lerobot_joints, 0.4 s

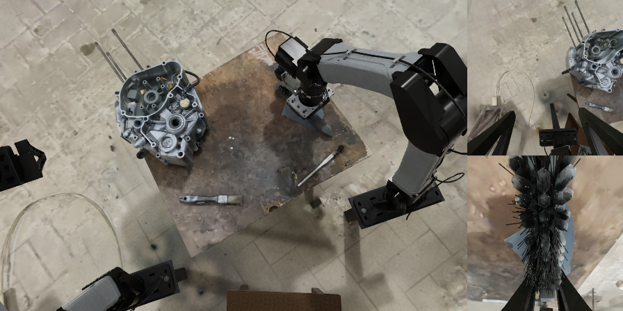R joints 22 106 65 -50 0 0, 288 -222 21, -2 -1 -100, 38 -92 0, 28. L joints 12 78 97 -84 6 12, 277 382 299, 43 -1 -90, -2 -100 0, 92. Camera -3 -3 843, 28 1 -96, -31 -94 -10
{"right_j1.pos": 22.1, "right_j2.pos": 105.7, "right_j3.pos": 65.0, "right_j4.pos": -50.4, "right_j5.pos": -0.1, "right_j6.pos": -0.2, "right_grip.pos": 30, "left_j1.pos": 12.5, "left_j2.pos": 78.0, "left_j3.pos": 97.0, "left_j4.pos": -84.0, "left_j5.pos": 6.0, "left_j6.pos": 12.3, "left_grip.pos": 100}

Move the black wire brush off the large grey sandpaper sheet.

{"right_j1.pos": 22.0, "right_j2.pos": 103.1, "right_j3.pos": 70.2, "right_j4.pos": -58.4, "right_j5.pos": -0.2, "right_j6.pos": -0.3, "right_grip.pos": 0, "left_j1.pos": 12.5, "left_j2.pos": 78.0, "left_j3.pos": 97.0, "left_j4.pos": -84.0, "left_j5.pos": 6.0, "left_j6.pos": 12.3, "left_grip.pos": 100}
